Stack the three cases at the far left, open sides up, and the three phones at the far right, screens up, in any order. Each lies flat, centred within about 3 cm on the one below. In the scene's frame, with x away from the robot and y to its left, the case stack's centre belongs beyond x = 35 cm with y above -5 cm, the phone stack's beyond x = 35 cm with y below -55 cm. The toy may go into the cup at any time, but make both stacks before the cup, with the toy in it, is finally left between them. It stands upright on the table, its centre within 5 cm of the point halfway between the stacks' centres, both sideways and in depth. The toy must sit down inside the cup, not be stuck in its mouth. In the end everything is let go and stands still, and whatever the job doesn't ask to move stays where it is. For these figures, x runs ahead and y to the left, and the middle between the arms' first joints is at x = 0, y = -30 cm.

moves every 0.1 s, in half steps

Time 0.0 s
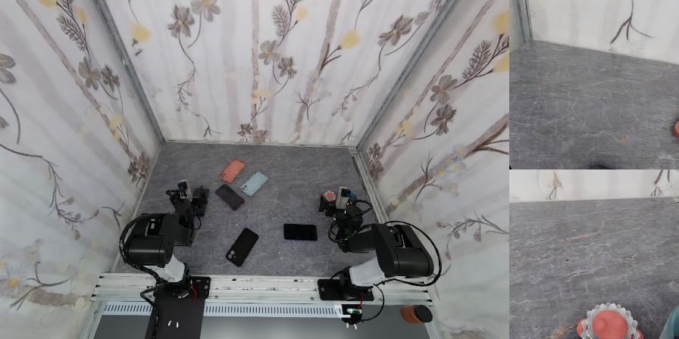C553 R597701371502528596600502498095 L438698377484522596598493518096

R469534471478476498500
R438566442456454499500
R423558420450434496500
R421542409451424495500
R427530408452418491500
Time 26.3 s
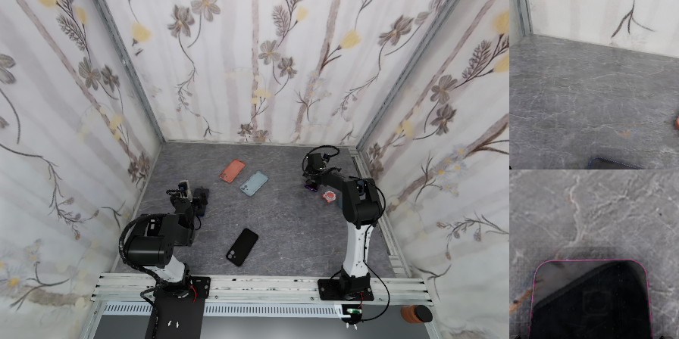C553 R593718413537574556586496449087 L438701375485528595598494517096

R493478482496498499515 L516582459424516494500
R485460471493494499500 L515560461421518494500
R464420452494480501500 L514542463418518495500
R445376440498468503500 L514542455412520496500
R416374412496446505500 L513552447406520498500
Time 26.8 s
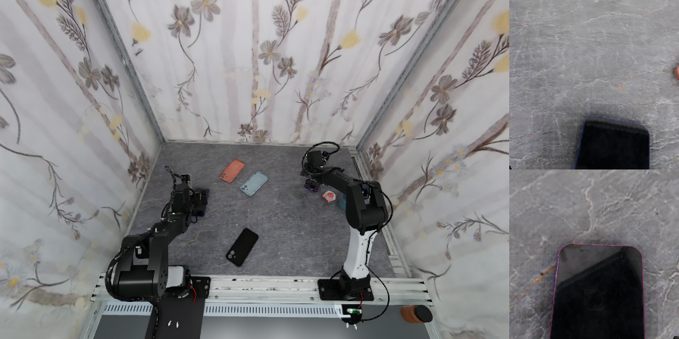C553 R587706408532574559590496456094 L440703375494562579599497510096

R396400389491430505500 L512552441402522500500
R380450367479416501500 L513552444405520502500
R375480361473408499500 L510550447409520503500
R374488362473404499500 L509544452422518503500
R377486362476404499500 L511534460434516504500
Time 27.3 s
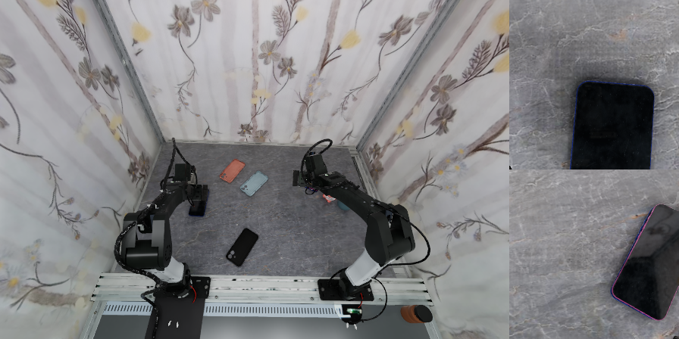C553 R564691387500578562600497504094 L441708375499590544600501500096

R378482370481410498500 L510532465449512504500
R380484374484416498500 L507530468460510502500
R390498387487428497500 L506524466470506502500
R404510398488438499500 L505514471479504501500
R438532420490456497500 L504506475486504502500
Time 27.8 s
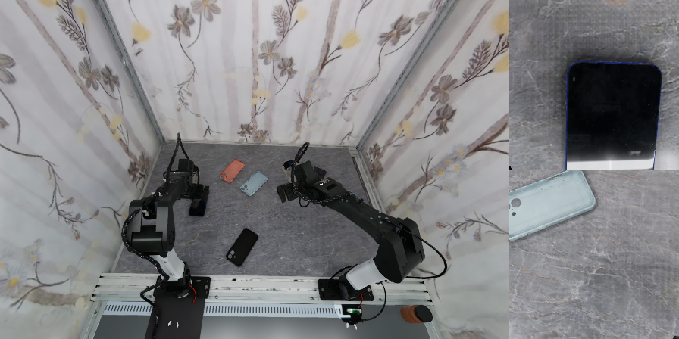C553 R542685371476580554589497545094 L442712373500596529600502496096

R469550436488470496500 L505502481489502501500
R491544455490482497500 L503502482490502500500
R498526473494488501500 L502502484490502500500
R495510481498490503500 L501502486492502501500
R495508484496490505500 L500504490494500501500
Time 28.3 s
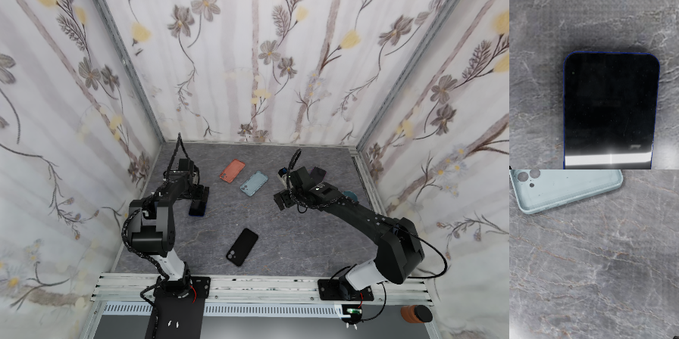C553 R539691364473583548585496553094 L442712371500597526600502495096

R496508482496490505500 L501504493
R496508482496492505500 L500504497
R498506486498494503500
R499498492
R498496499
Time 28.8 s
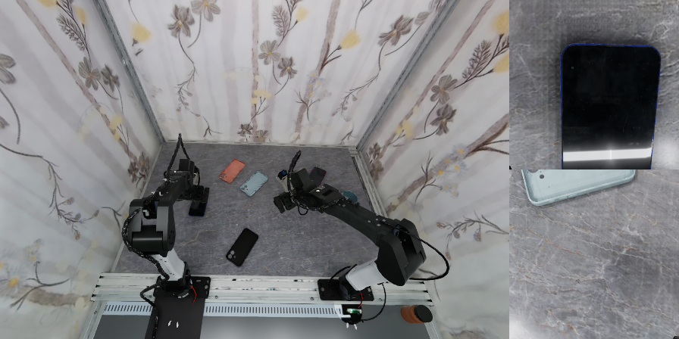C553 R538692362470584546583499556094 L442712370500597524600501495096

R500498500
hold
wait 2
L507506508503502500500
L515516514504502501500
L516528512
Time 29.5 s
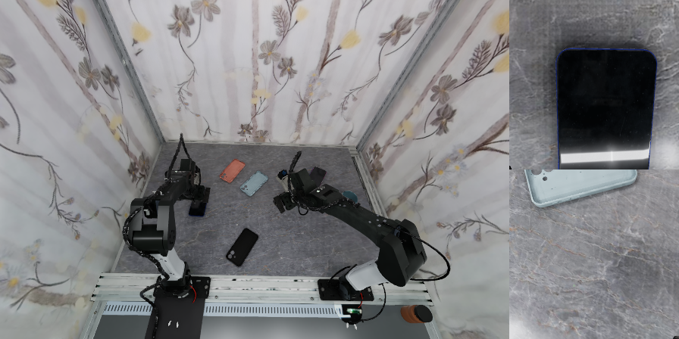C553 R538691362469583546582499557094 L443713371500597525600502493096

L515538507503502500500
L507542498
L502544491
L500538490497498500500
L500530490
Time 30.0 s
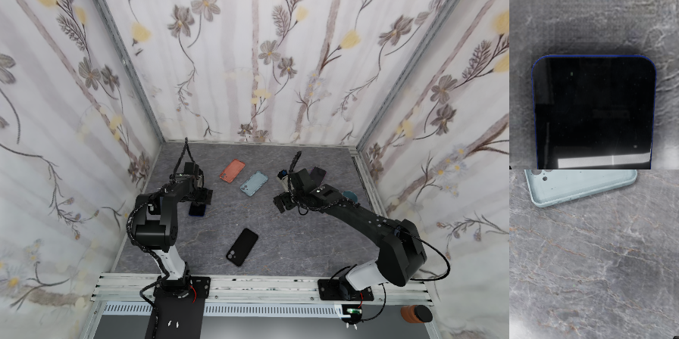C553 R538691362469583546582499557094 L445719372500597526600502492096

L499522492
L499518489
L499514489
L499514489
L500514487
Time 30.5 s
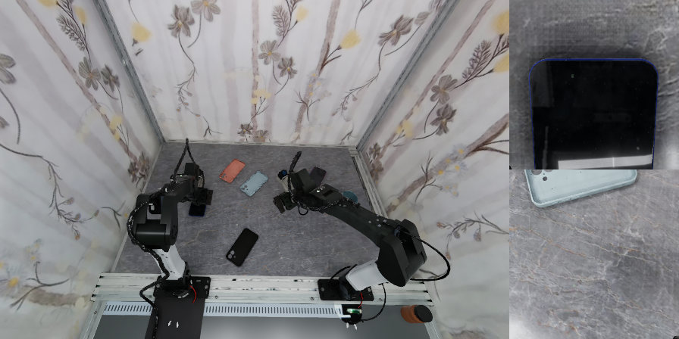C553 R538691362469583546582499557094 L445720372500597526600502492096

L500514487
L499512489
L499508494
hold
hold
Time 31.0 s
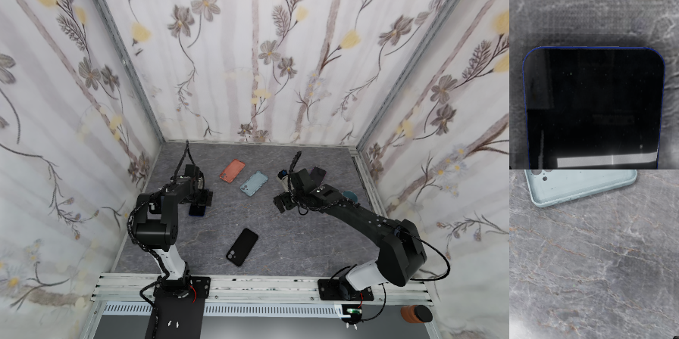C553 R538691362469583546582499557094 L445721371500597525600502493096

hold
hold
L500500497498500499469
L500500497498500499469
L500502490494500498482
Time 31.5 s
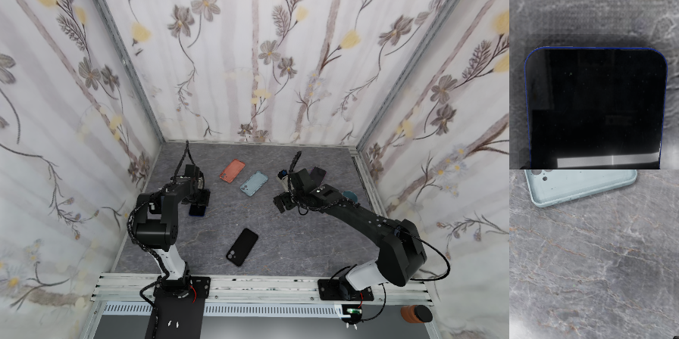C553 R538691362469583546582499557094 L445721371500597525600502493071

L502504481490500500494
L496480482491486498494
L493456482491472498494
L532434482496452499504
L575414487502440501490
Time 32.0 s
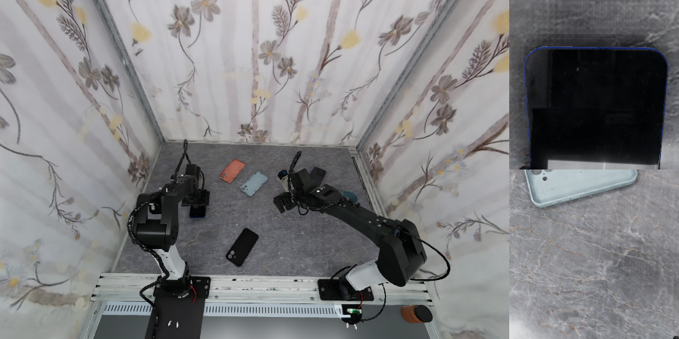C553 R538691362469583546582499557094 L447720368496598519600503506071

L627418492509436502490
L652428493514432501504
L635454493513432500500
L612474493510436500500
L580496501507446501500
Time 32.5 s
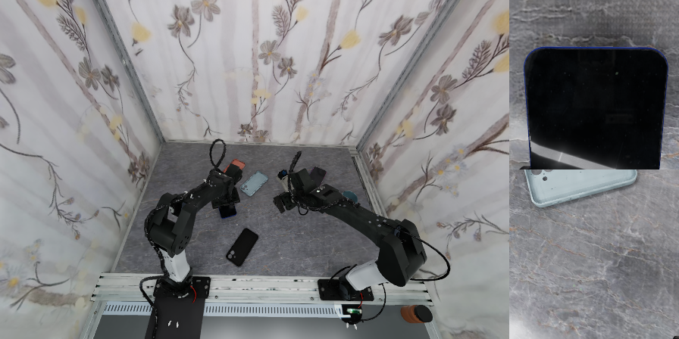C553 R538691362469583546582499557094 L478712366491597521594501533071

L561506506506456502500
L535512507505468504500
L518514509506478502490
L504514508506484502504
L497512510506490502500
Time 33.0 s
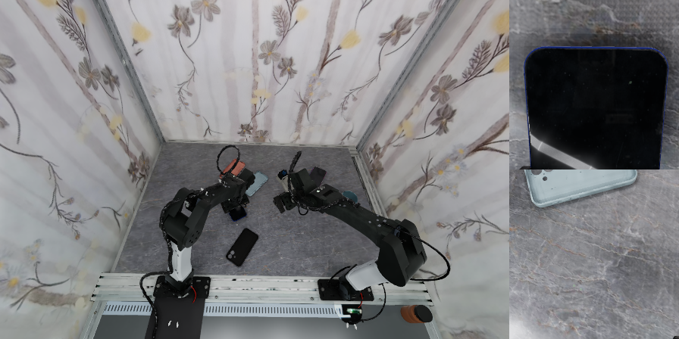C553 R538692362469583546582499557094 L485718365488597520588502547071

L494514505504494505500
L490516500501496506490
L490510500
L490502500502498504504
L493496502
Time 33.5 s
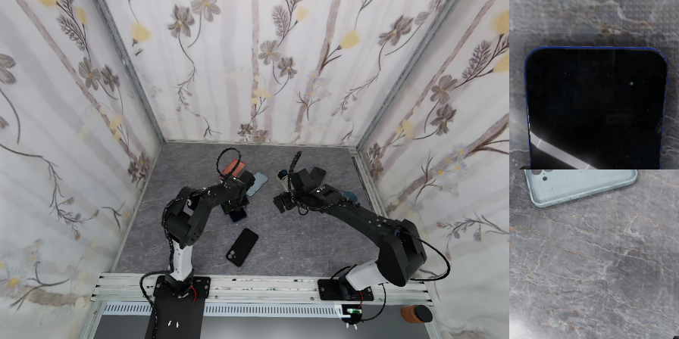C553 R538692362469583546582499557094 L485721366487597520587502549071

L493494502
L493494502
L492494501
L492494501502500504490
L494494501500500503504
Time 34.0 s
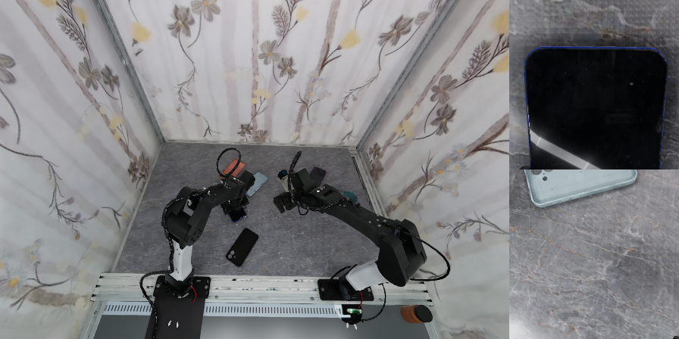C553 R538692362469583546582499557094 L484721366486597520587502549071

L496494499
L498496499
L500496500500500500490
L500494500500500500504
L502494501
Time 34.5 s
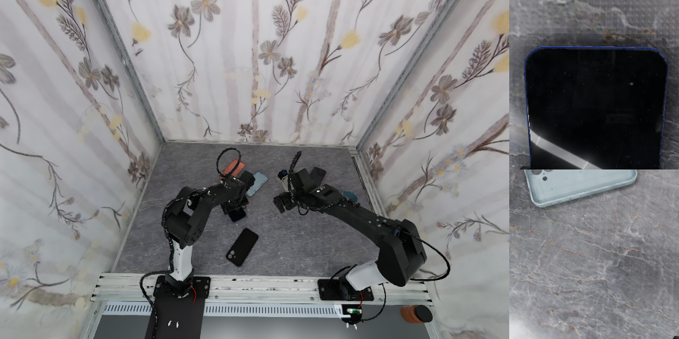C553 R538692362469583546582499557094 L484721366485597520587503549071

L502494501
L502494504
L504494505
L504494505
L504494505501502498490
L504494505
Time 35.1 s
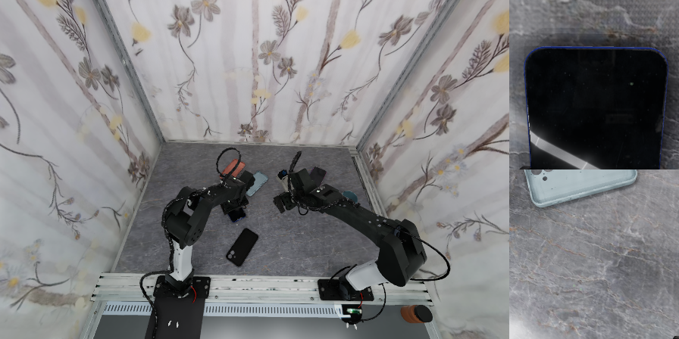C553 R538692362469583546582499557094 L484721366485597520587503549071

L504496505501500498504
L503498502
hold
hold
hold
L496498492496500502524
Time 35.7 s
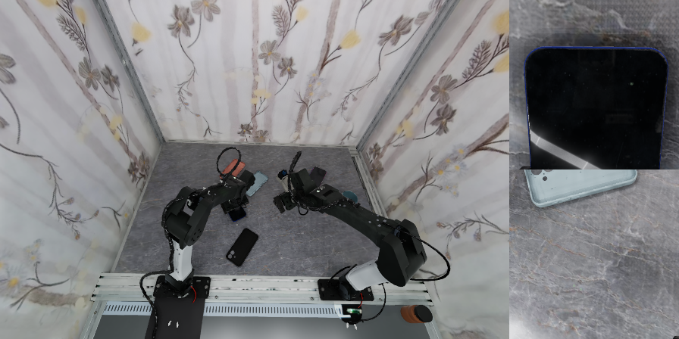C553 R538692362469583546582499557094 L484720366485597521587503549075

L492496484495500504524
L496472482494508505516
L503448480495516504500
L529418512504542501500
L553400539511566499500
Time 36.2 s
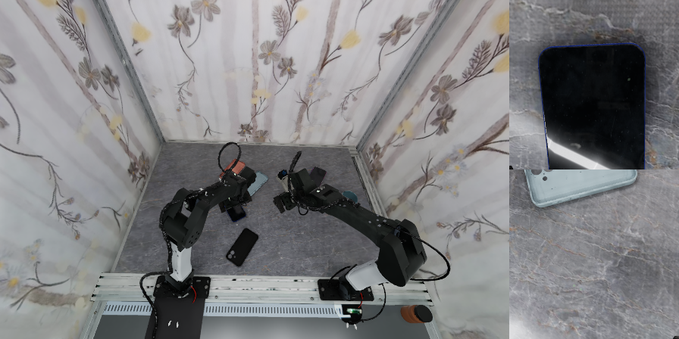C553 R538692362469583546582499557094 L486712367486597522591504540094

L567424564514586498500
L567458574512598501500
L562496573508604503500
L563520576505608504500
L559534584506604502500
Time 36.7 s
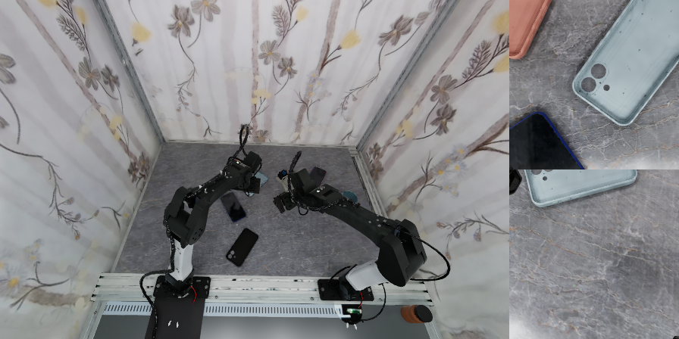C553 R538692362469583546582499557094 L498702381502594534599503485094

L560534586508600496500
L562530590512588491500
L562530593513578490500
L549544571510558490500
L534556544503544492500
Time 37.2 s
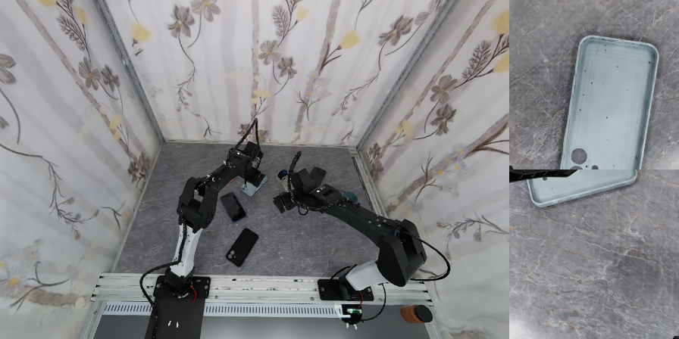C553 R538692362469583546582499557094 L506706396518592534583504444094

L521550519499528494500
L517534513501518493500
L516516515503510492500
L515510517505508491500
L513512513502506491500
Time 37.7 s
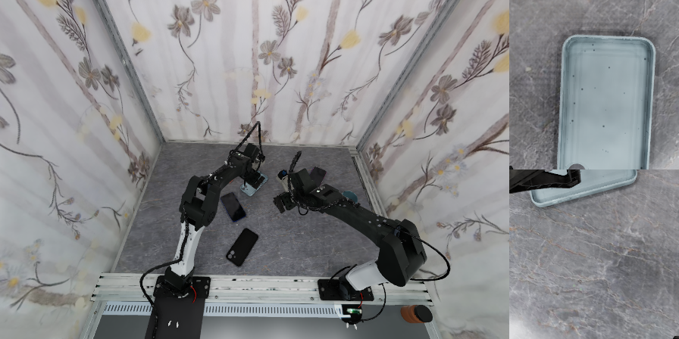C553 R538692362469583546582499557094 L507710397521592532578504437094

L511512511502504491500
L508514509501502493500
L505514506
L502514501
L500510497
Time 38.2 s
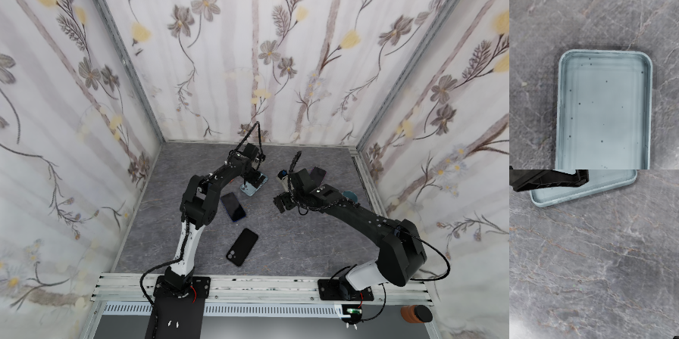C553 R538692362469583546582499557094 L509711398525591533577502436094

L500504497
L498504496
L496504495
L498504496
L498504496
L498502496
L498502496
L498502496
hold
